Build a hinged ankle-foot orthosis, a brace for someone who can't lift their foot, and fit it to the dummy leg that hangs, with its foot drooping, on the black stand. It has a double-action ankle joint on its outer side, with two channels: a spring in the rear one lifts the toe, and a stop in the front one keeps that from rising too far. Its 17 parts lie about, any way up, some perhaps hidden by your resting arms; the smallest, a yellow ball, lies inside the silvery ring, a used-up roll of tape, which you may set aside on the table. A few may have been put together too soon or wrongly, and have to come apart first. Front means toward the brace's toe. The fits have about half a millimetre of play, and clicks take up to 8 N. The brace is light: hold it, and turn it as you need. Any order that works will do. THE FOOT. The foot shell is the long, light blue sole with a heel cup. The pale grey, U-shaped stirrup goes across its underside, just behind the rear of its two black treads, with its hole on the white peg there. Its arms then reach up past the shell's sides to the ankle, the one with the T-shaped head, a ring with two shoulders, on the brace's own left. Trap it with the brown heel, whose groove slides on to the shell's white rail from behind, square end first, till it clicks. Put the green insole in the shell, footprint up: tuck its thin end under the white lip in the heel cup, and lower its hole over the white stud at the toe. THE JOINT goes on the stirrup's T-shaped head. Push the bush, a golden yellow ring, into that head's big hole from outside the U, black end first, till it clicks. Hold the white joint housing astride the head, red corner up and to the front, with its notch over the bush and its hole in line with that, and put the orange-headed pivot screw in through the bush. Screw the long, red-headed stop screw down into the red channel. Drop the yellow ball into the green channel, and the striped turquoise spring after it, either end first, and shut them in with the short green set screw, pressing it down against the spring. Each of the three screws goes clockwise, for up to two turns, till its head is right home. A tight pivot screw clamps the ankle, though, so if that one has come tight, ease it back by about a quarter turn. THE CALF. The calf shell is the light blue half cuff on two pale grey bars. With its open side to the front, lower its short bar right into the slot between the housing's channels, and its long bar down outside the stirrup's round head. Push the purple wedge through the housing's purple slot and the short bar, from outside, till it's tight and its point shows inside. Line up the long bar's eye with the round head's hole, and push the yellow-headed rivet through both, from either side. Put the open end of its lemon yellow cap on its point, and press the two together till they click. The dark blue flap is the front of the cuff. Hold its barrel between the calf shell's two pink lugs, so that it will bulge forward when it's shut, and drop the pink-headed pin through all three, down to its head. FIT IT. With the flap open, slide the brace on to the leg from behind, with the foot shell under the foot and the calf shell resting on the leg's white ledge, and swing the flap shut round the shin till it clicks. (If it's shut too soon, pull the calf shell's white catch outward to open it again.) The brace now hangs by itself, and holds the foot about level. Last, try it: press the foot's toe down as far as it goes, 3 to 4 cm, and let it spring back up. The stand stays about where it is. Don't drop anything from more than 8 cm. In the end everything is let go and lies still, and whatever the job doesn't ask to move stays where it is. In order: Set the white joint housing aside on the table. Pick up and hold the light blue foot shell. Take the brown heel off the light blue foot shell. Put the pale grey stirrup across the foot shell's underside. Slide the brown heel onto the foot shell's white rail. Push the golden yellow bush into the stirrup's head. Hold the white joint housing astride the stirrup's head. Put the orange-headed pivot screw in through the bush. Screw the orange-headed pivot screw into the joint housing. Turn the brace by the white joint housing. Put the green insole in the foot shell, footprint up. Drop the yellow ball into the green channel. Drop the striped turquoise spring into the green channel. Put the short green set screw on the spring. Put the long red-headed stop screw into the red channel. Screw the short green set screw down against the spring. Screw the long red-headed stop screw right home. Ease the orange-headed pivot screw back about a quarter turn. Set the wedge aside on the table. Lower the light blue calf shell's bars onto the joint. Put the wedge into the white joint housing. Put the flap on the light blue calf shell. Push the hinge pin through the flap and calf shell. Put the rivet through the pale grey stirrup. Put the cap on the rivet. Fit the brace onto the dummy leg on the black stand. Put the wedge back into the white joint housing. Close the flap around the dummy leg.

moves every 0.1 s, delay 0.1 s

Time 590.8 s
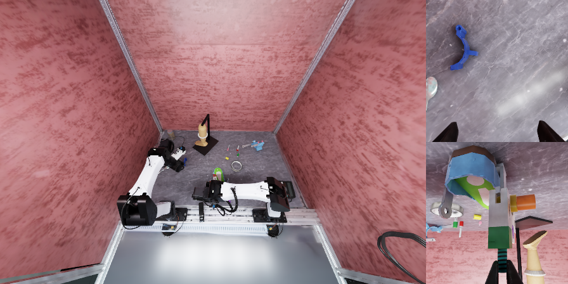C549 R506686326508573568400502509008 L445680350519594527585498447074

R501502500
hold
hold
hold
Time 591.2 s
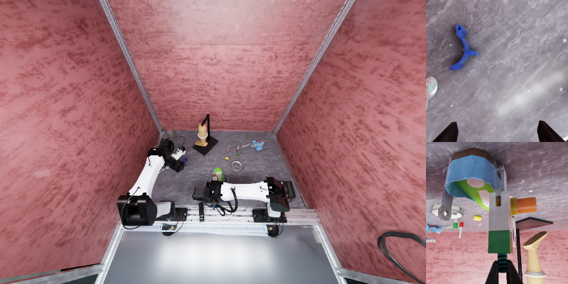C549 R506687326508573568400502509008 L445680350519594527585498447074

R500499500499500500514
R500499499499500500514
R500499499499500500511
hold
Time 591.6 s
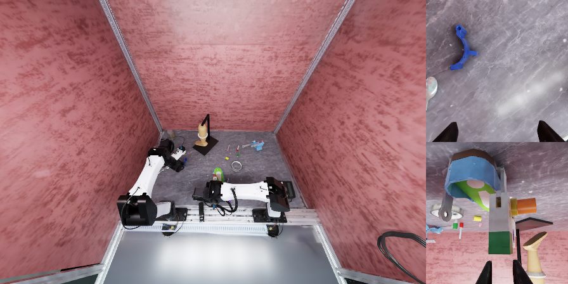C549 R506687326508573568400502509020 L445680350519594527585498447074

hold
R500498500
R500498500
R500498500
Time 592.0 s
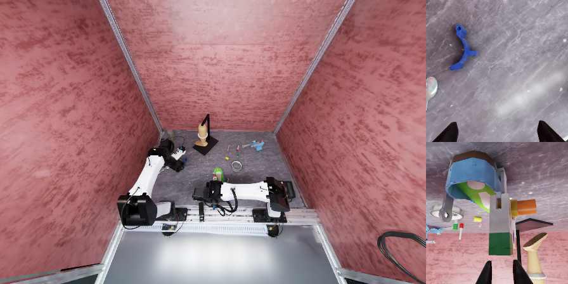C549 R506687326508574567400502509020 L445680350519594527585498447074

R499493495
R498488489
R497483486
R497482483
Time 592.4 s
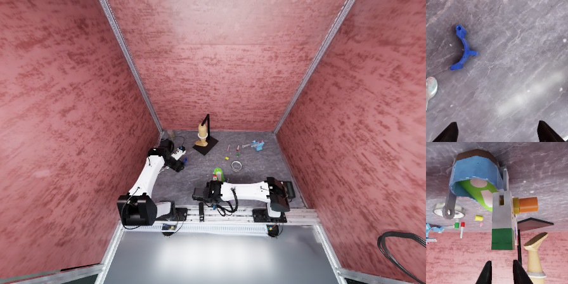C549 R505685324508574567400502509020 L445680350519594527585498447074

R500489488
R502495494
R502500498
hold
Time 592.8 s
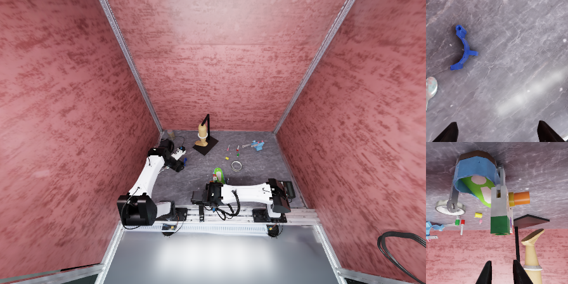C549 R506682322508574567400502509020 L445680350519594527585498447074

hold
R498500499
R498500499
R498501499
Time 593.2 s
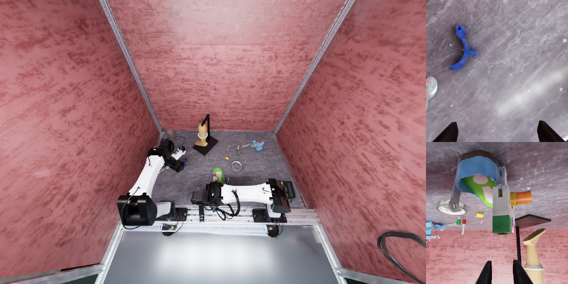C549 R506681322508574567401502510020 L445680350519594527585498447074

R499501499
R499502499
hold
hold
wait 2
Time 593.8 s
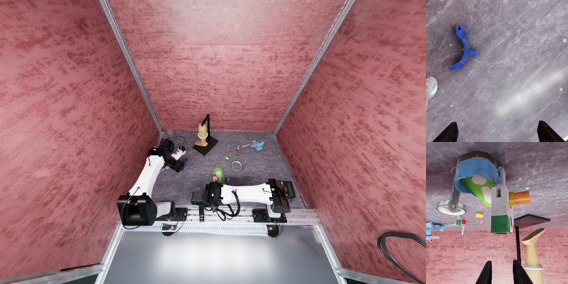C549 R505682321508574567401502510020 L445680350519594527585498447074

hold
hold
hold
R503499513496507502516
R506497525492514505516
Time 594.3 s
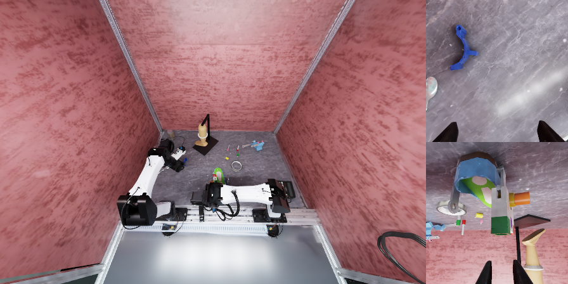C549 R505682321508574567401502510027 L445680350519594527585498447074

R509496535489520507509
R513497538488522508500
R514499533487522508500
R514501529486521508500
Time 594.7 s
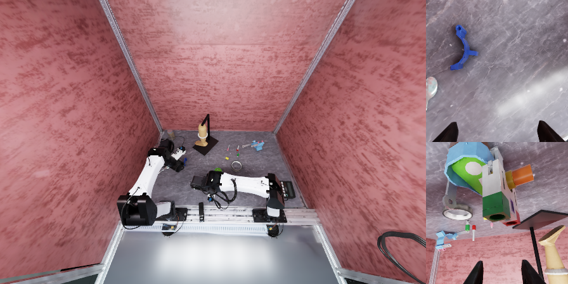C549 R508679334515581557405495532036 L445680350519594527585498447074

R515500529486522509500
R516499529486522509500
R518498528486522510500
R518498527486522511500
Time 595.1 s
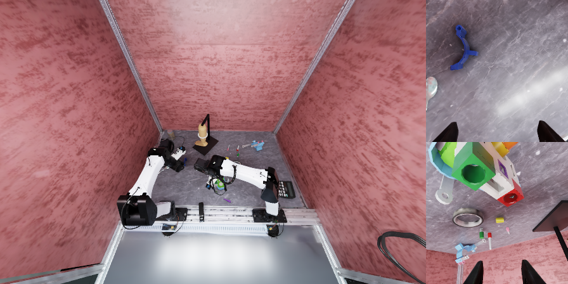C549 R512678345518588544416490554036 L445680350519594527585498447074

R520498525487522511500
R520498525487522512500
R520501525487522512500
R520503526488522513500
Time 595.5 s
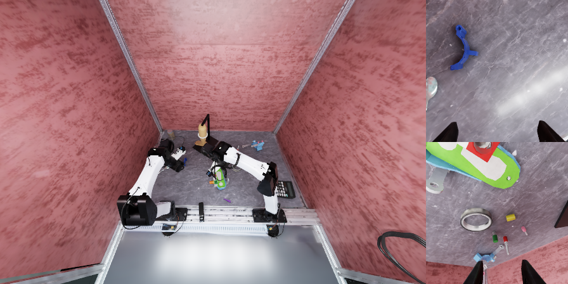C549 R519676355516594531433488573036 L445680350519594527585498447074

R520510527488522513500
R519516527489522514500
R517522528490522514500
R515526528492521515500
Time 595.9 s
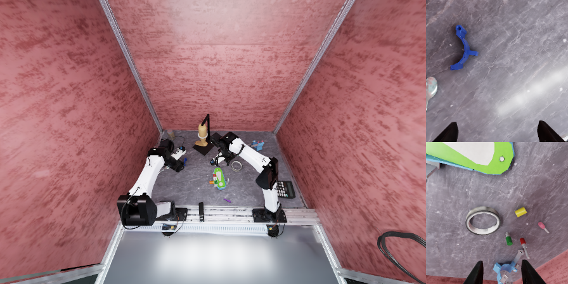C549 R528679364512598518454490588036 L445680350519594527585498447074

R508522521494516513500
R509524521494516513500
R510525524494517514500
R508523519495514512500
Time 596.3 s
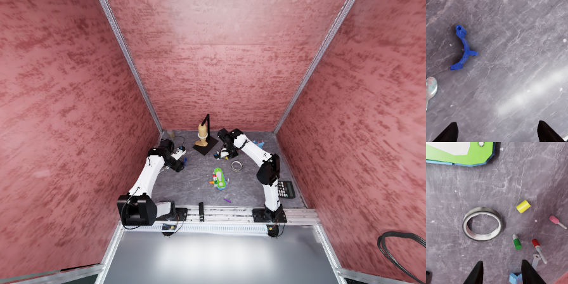C549 R533685372505599512471490595036 L445680350519594527585498447074

R514525523495516512500
R516525523495516514500
R512521520496514513500
R517523522496516513500
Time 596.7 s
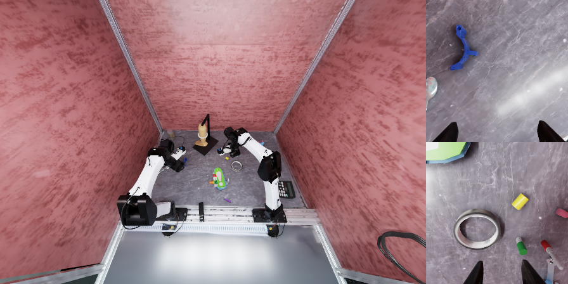C549 R540691379497600507488492599036 L445680350519594527585498447074

R517523523496517514500
R513521519497514513500
R517521519497515513500
R516519517498514513500
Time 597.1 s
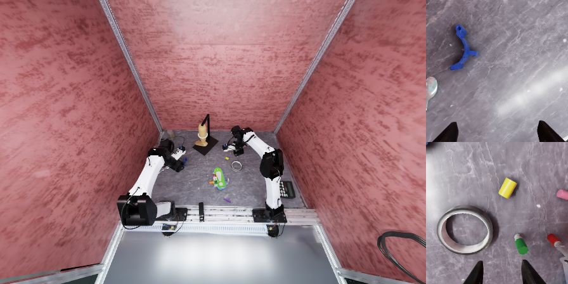C549 R547697385490599506504495600036 L445680350519594527585498447074

R515518517498513514500
R511515514498510512500
R507513512499509511500
R504511509499507509500
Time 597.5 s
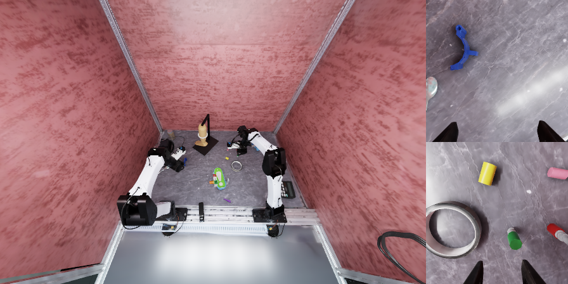C549 R553700389483598506517497599036 L445680350519594527585498447074

R504511507499507509500
R505510507499506508500
R506510506498506508500
R505510506498505507500
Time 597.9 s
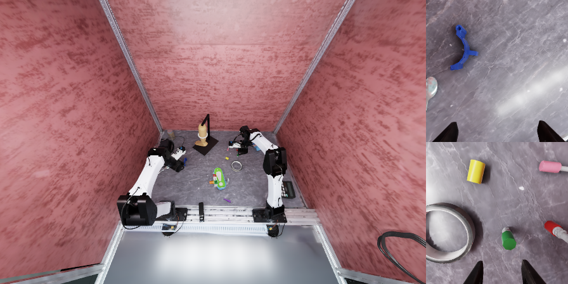C549 R555702391479598507522498597036 L445680350519594527585498447074

R504509506499505507500
R504508506499505507500
R502506505500504507500
R501506503499503506500
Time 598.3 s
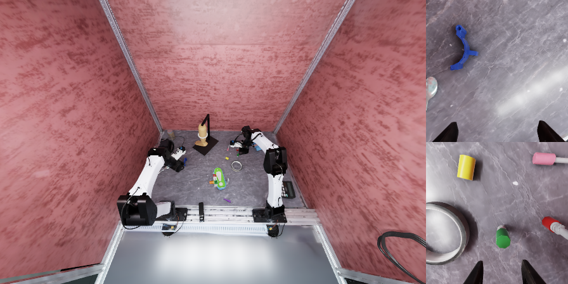C549 R557703392477597507526499597036 L445680350519594527585498447074

R499506501499502505500
R498506500499502505500
R498505501499502505500
R498505500499501505500
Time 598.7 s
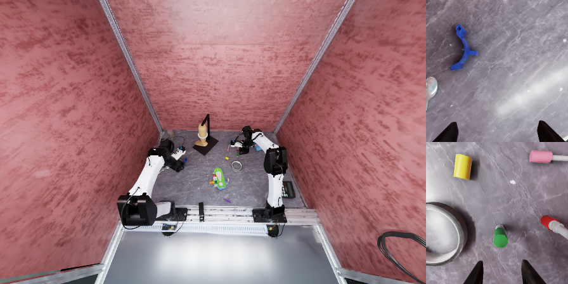C549 R557704393476597507527500596036 L445680350519594527585498447074

R499503501500501504500
R500502500
R499501500
R499498501
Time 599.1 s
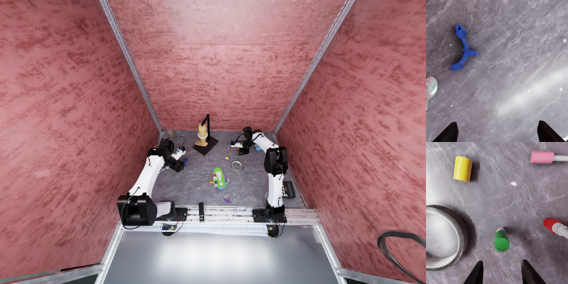C549 R557705392473596507528501596036 L445680350519594527585498447074

R499497501
R500498500
R500498500
R500498500
R500498500
R500498500
R500498500
R500498500
R500498500
R500498500
R500498500
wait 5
R497506500500504500500
R495513500499507500500
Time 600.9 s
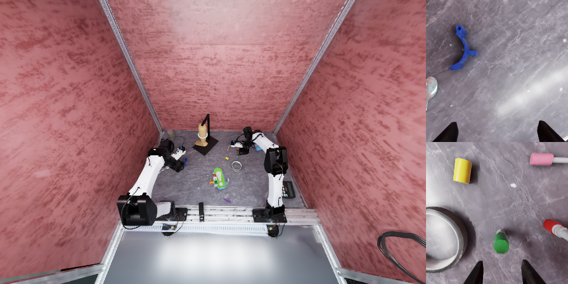C549 R557705393472596507529501596036 L445680350519594527585498447074

R494517500499509501500
R492517502500508501500
R492513503501506501500
R493511504502504500500
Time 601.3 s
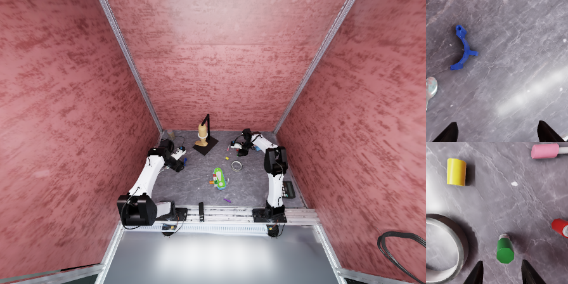C549 R556710392472596508537503593036 L445680350519594527585498447074

R495511504
R495512503
R496513503
R496515502
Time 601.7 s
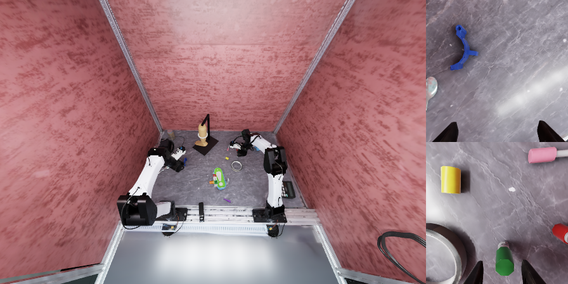C549 R554711393472595510539502592036 L445680350519594527585498447074

R497515501500501499500
R497514501
R498513501
R498512500
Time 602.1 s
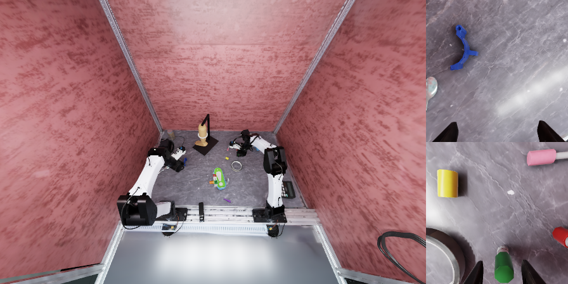C549 R554712393472595511540502592036 L445680350519594527585498447074

R499512500
R499512499
R499512499
R499512499
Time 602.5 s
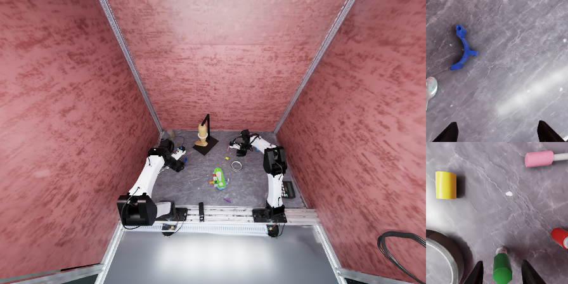C549 R554712394472595511540501592036 L445680350519594527585498447074

R500510499
R500507499
R500502499
hold
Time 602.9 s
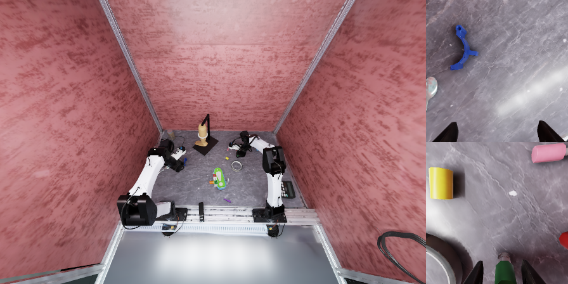C549 R554715393473596510540502592036 L445680350519594527585498447074

R500499500500500500464
R500499500500500500464
R500499500500500500485
R501499501500500500486
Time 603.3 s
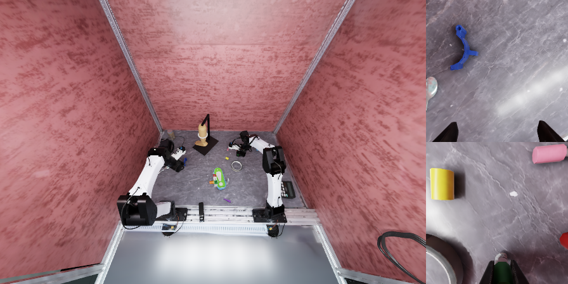C549 R553715393473596510539502592015 L445680350519594527585498447074

R501499501500500500486
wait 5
R499487498
R497475495
R489470485500501500490
R481466476502502501490
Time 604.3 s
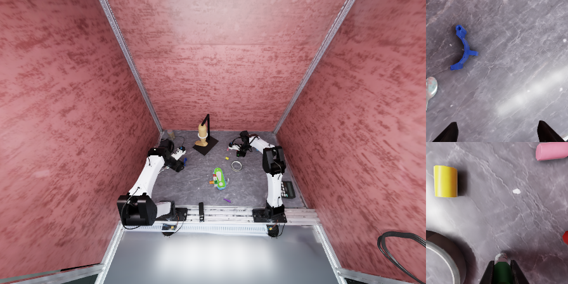C549 R554714392474596507540504592015 L445680350519594527585498447074

R476464470503502501490
R474464465503503501490
R476468467503505501490
R478473466502506501490
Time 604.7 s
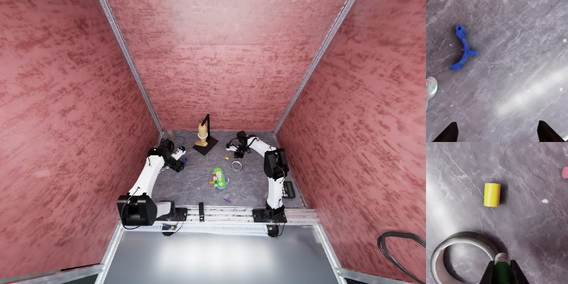C549 R545706382474596508540503592015 L445680350519594527585498447074

R478474466502506501490
R477473467503506501490
R477472467503506501490
R478472466503506501490
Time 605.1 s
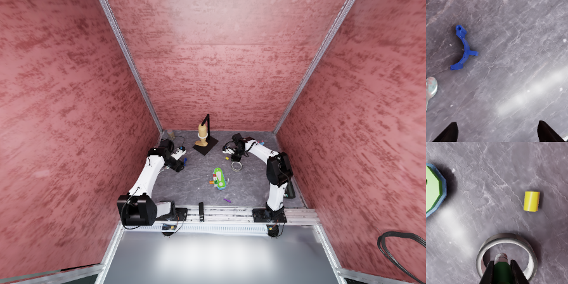C549 R537701371474596509543503590015 L445680350519594527585498447074

R479473466502507501490
R480475465501507500490
R480475465501507500490
R481476464501507500490
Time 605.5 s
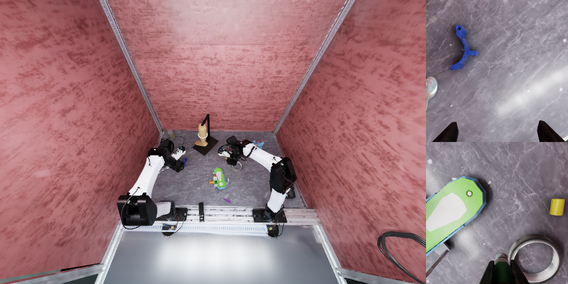C549 R528694361475596510545502589015 L445680350519594527585498447074

R482476464501507501490
R483475463501507501490
R482475463501507501490
R482476464501508501490
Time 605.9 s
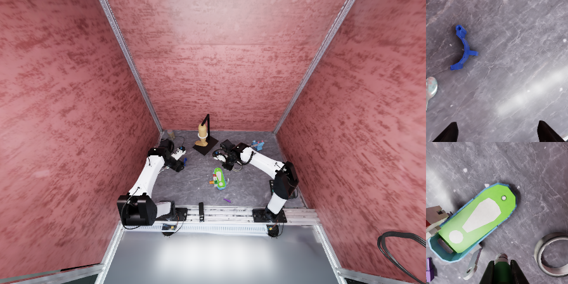C549 R520689349476597511548502588015 L445680350519594527585498447074

R481474466502508501490
R480470468503508502490
R479467470503508503490
R480467472503508504490
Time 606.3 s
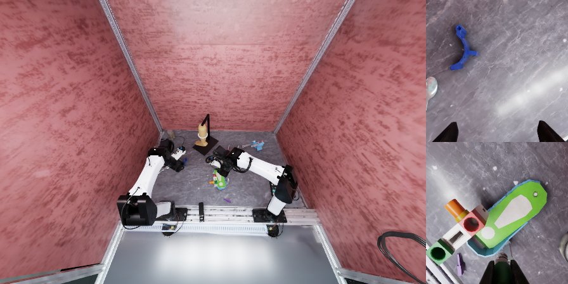C549 R512686337479597510551502586015 L445680350519594527585498447074

R483470475503507504490
R486473479503507503490
R489476483503506503490
R492480488503505503490
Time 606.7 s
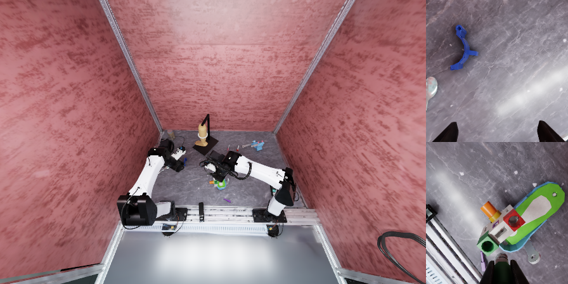C549 R507680329479597511554502584015 L445680350519594527585498447074

R495490494503504502490
R498496498502504502490
R498499500503503503490
R497502500503502503490
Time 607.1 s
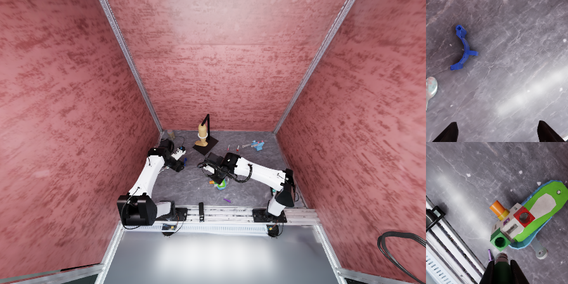C549 R506679327479597512556502583015 L445680350519594527585498447074

R497504499503501503490
R496503499503501503490
R495501500503501504490
R496498501503500504490
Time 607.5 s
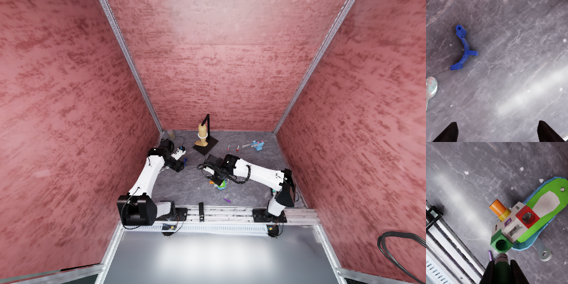C549 R506683326480597512557501582015 L445680350519594527585498447074

R496496502503500504490
R497495501503500504490
R497494501503500503490
R498495501503500503490
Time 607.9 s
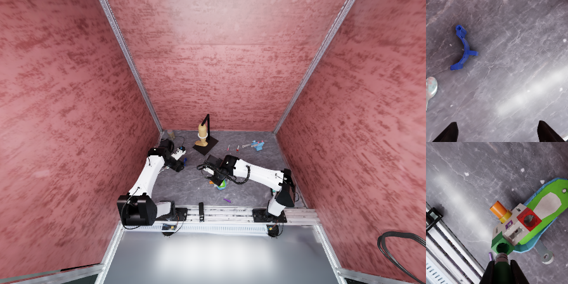C549 R505683326480597512557501582015 L445680350519594527585498447074

R498494501503500503490
R498494501502500503490
R499494500502500503490
R499494500
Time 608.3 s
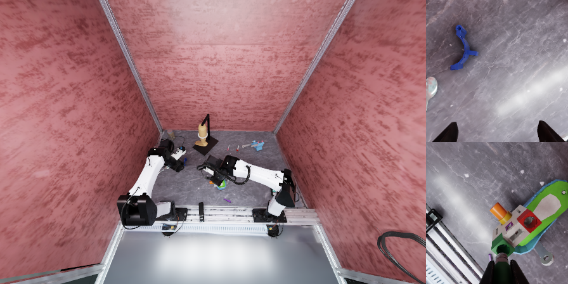C549 R505683327478597514557501582015 L445680350519594527585498447074

R500496500
hold
hold
hold
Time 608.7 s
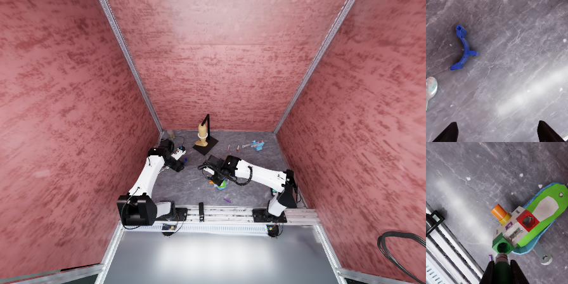C549 R505682327477596515557501582015 L445680350519594527585498447074

R500504502499501498490
R500507503499501497490
R500506503
R500509505499501497490
R499511506498501496490
R498513505498501496490
R497514504499500496490
R498512504
R499512504
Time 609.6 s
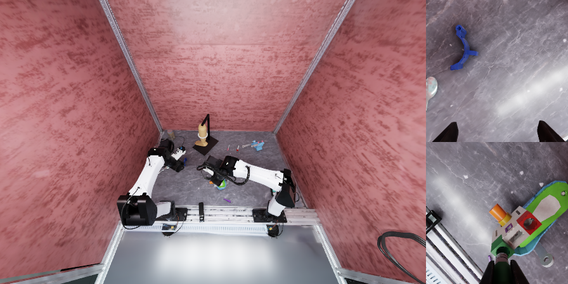C549 R505684327479597515557500582015 L445680350519594527585498447074

R500512504
R501511503
R500509503
R500508502
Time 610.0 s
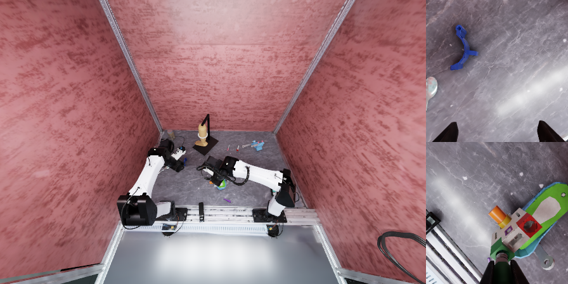C549 R504685327479597515557500582015 L445680350519594527585498447074

R500509502
R500508502
R501508502
R501506502
R502504501
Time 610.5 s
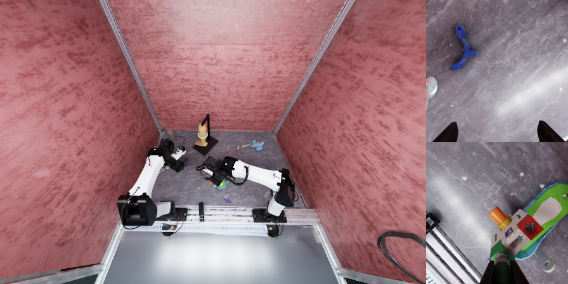C549 R504686327479597515557500582015 L445680350519594527585498447074

R501504501
R500500500500500500490
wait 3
R502497500
R504494500499500498490
R504494500
R503494500
R503495500
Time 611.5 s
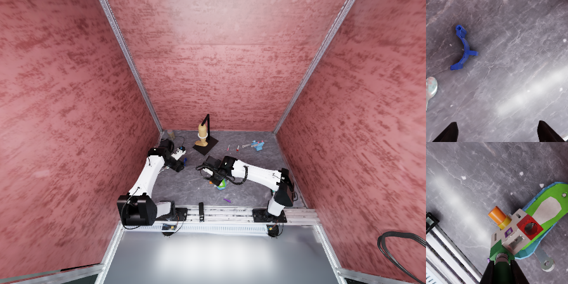C549 R504686328481597514557500582015 L445680350519594527585498447074

R503495500
R502493500
R502491500
R502491500
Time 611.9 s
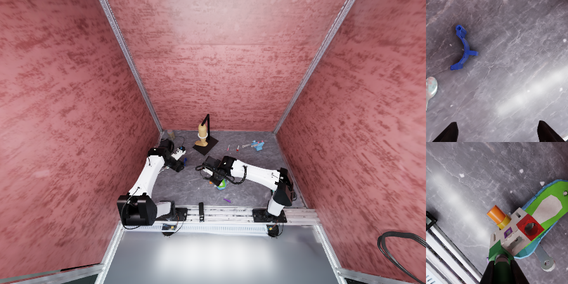C549 R505686328482597513557499582015 L445680350519594527585498447074

R501491500
R501492500
R500494499
R500496499
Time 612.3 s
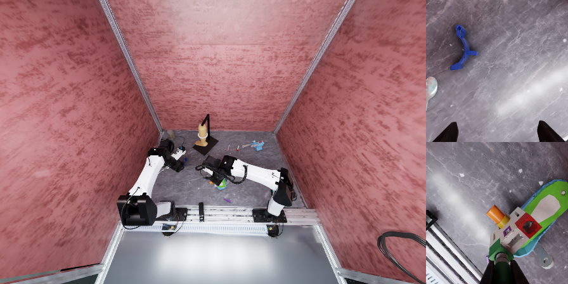C549 R505685328482598513557499582015 L445680350519594527585498447074

R500496499
R500496500
R500496500
R499498500
R497499500
